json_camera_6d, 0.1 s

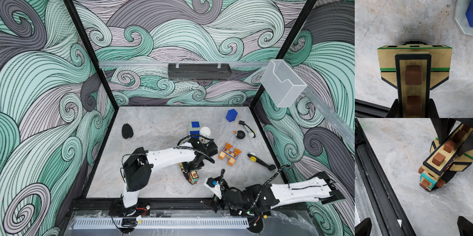R 148 354 701, -67 13 73, 50 -65 57, 98. L 75 265 778, -7 56 83, 94 -24 23, 31. Camera 869, 0 -66 -75
{"right": {"position": [0.148, 0.354, 0.701], "rotation": [-0.544, -0.753, -0.370, 0.503, -0.646, 0.574], "gripper": 0.098}, "left": {"position": [0.075, 0.265, 0.778], "rotation": [-0.326, -0.795, 0.512, 0.943, -0.236, 0.235], "gripper": 0.031}}

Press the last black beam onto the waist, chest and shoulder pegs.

{"right": {"position": [0.148, 0.354, 0.701], "rotation": [-0.544, -0.753, -0.370, 0.503, -0.646, 0.574], "gripper": 0.098}, "left": {"position": [0.074, 0.264, 0.778], "rotation": [-0.326, -0.799, 0.506, 0.943, -0.238, 0.232], "gripper": 0.000}}
